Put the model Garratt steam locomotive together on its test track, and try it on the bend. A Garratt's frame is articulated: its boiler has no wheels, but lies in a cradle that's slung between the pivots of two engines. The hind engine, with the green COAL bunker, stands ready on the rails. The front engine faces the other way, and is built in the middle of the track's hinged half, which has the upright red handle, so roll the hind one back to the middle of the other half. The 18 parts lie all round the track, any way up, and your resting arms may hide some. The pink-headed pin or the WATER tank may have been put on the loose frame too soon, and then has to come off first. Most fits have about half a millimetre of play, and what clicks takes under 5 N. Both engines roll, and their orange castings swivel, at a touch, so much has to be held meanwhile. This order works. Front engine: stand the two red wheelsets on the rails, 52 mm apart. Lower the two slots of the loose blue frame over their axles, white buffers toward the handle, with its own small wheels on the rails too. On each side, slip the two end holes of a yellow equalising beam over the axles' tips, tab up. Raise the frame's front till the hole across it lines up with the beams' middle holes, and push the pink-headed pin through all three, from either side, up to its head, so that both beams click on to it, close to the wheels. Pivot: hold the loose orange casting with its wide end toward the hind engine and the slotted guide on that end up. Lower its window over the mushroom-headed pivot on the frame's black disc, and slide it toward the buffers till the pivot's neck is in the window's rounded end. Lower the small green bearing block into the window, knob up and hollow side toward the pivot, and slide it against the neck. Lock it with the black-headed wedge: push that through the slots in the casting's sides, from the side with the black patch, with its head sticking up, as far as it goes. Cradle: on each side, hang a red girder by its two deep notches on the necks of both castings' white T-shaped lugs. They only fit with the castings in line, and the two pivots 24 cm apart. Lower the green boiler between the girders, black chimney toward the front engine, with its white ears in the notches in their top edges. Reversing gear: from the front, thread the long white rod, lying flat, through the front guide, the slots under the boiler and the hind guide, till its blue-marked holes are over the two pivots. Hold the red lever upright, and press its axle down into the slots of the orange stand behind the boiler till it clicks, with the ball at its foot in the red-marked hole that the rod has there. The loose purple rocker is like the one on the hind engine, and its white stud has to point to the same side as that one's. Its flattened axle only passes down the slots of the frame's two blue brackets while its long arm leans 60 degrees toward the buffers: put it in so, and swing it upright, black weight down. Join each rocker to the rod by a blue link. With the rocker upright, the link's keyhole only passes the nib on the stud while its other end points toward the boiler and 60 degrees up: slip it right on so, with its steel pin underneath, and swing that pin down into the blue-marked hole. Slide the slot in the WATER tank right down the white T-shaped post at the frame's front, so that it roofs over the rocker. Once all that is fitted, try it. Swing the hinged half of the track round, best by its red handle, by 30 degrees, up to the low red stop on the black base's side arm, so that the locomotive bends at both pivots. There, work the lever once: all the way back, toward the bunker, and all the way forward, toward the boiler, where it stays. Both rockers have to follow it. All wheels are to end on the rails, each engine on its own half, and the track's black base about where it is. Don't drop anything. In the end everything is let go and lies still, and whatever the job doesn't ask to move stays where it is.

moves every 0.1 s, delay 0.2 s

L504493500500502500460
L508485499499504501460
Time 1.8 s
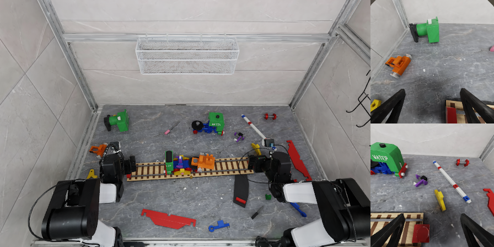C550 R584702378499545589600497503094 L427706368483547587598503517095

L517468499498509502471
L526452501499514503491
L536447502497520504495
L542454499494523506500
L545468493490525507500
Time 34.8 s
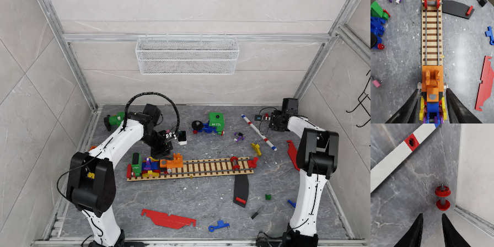C550 R616714432506574567514433573033 L485684365553585503508499400046

R507489518507494496500
R507490517507494496500
R505490514506495497500
R504488512506496498500
R503487511506497499500
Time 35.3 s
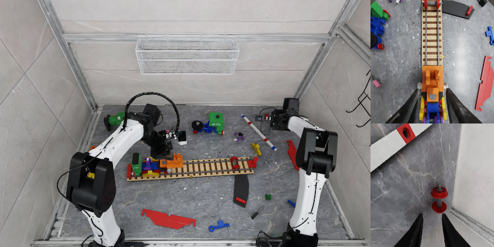C550 R618715435506572569508431572033 L485684365553585503508499400046

R502486511506498499500
R502486511505498499500
R502487510505498499500
R502489509505498500500
R502494505503499500500
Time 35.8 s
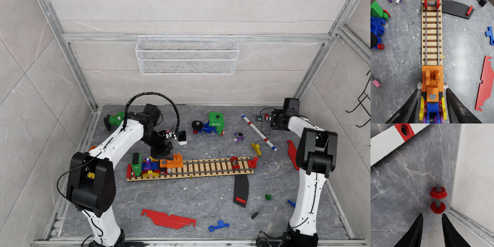C550 R618713436505570571506429570033 L485684365553585503508499400046

R501498502
R500499502
hold
hold
hold
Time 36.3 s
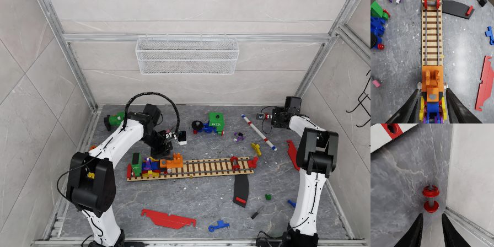C550 R619712438504568573505427568033 L485684365553585503508499400046

hold
R497503502
R496506504
R496510507499500500500
R497513508
R497514510
R496513509
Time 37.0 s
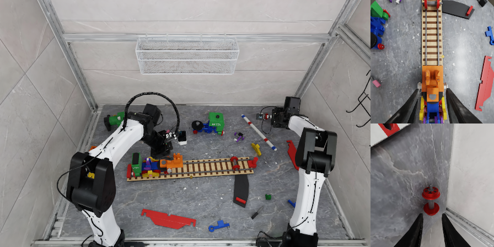C550 R619714440504568573505427568033 L485684365553585503508499400046

R496511508
R497508506
R498506505
R498506505
R498507504
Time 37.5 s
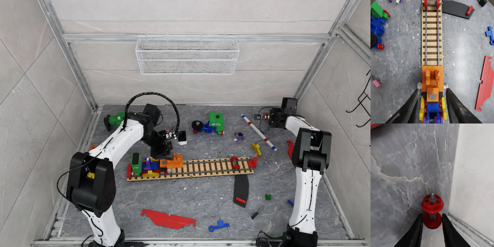C550 R619718444504568573505427568033 L485684365553585503508499400046

R498508503
R498507502
R498506500
R497505498497501501500
R497505496497501501500
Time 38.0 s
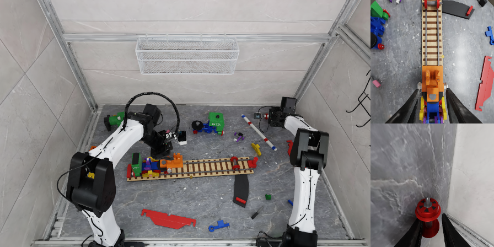C550 R619719447504567574505426567033 L485684365553585503508499400046

R497506495497501501500
R497506495497501501500
R497506495497501501500
R497506495497500501500
R497505496497500501500
R498504497
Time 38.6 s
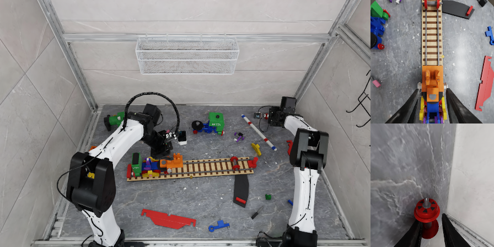C550 R619719447504567574505426567033 L485684365553585503508499400046

R499503498
hold
hold
R502500500500501499475
R503500500500501499475
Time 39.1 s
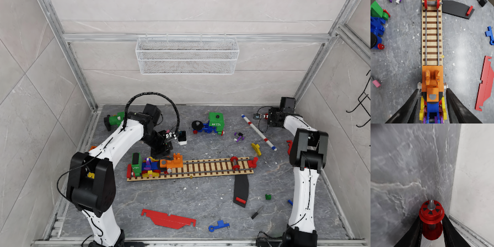C550 R618720446503569572505428569033 L485684365553585503508499400046

R503500500500501499488
R502499500
R502499500
R502499500
R502500500
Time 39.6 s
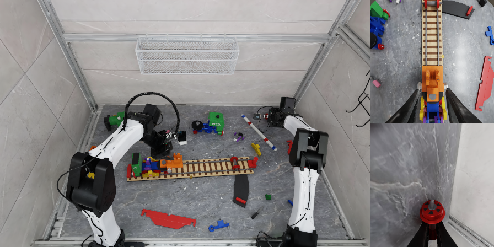C550 R618720445504569572505428569012 L485684365553585503508499400046

R502500500
R502499500
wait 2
R501498500501500500495
R501496500
R501490500
R501484500
R498476498500501501490
R494468496
R486456487497506503490
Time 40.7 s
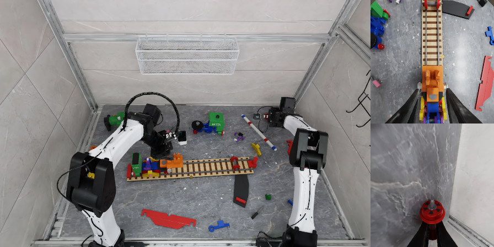C550 R619720445504569572506428569012 L485684365553585503508499400046

R477445479496510506490
R470439474497513507490
R467438472498515508490
R473446475499515508490
R475458472498517509490
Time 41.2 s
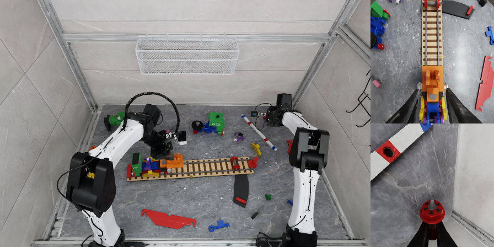C550 R611711438509576565516435574011 L485684365553585503508499400046

R476467467496519509490
R478472468495517508490
R475470468496518508490
R473468467496519509490
R477470469497517508490
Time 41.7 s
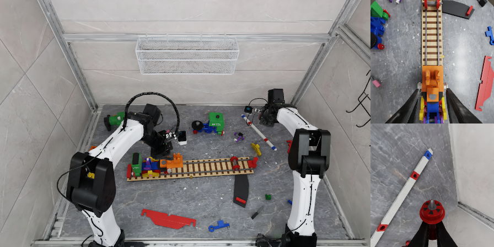C550 R601705428514581557535442574012 L485684365553585503508499400046

R476471467497518509490
R475473464496519509490
R478476466496517508490
R476478466495517508490
R475479465495518509490
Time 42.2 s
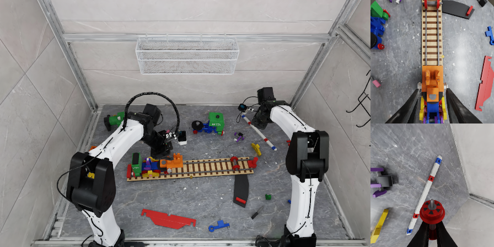C550 R590700418518586547554451569012 L485684365553585503508499400046

R473481461494520509490
R471480460494521510490
R476478465496518508490
R476479464496518508490
R476481463496519509490
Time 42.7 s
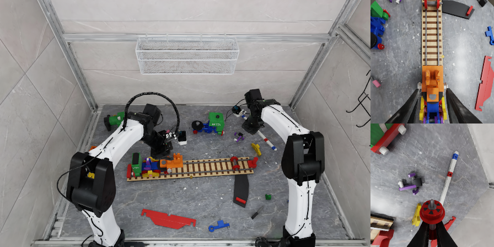C550 R578700406519592535570463560012 L485684365553585503508499400046

R479482466496518508490
R476486463495518508490
R473490460494519509490
R476491463494517509490
R474493461493517510490
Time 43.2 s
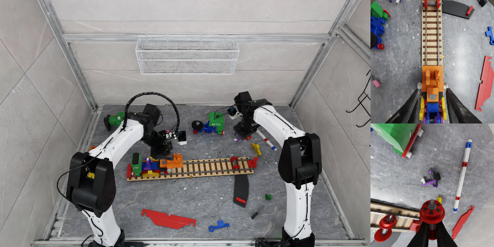C550 R569700396519595526584471546012 L485684365553585503508499400046

R472494460493518511490
R475494462493517510490
R472496461493517510490
R471498461493518511490
R474499462493517510490
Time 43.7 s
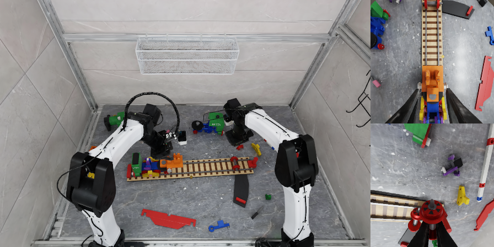C550 R559703385515598515593480531012 L485684365553585503508499400046

R475501465493516510490
R478502469494515509490
R481502473495513509490
R484501478496510508490
R486499484498508508490
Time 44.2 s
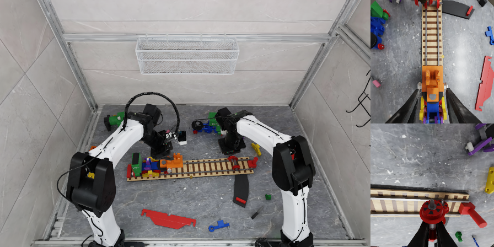C550 R551709374511599505598488515012 L485684365553585503508499400046

R488497487499506507490
R490496489499505506490
R491494489499504505490
R491494490499503505490
R493494489499502505490
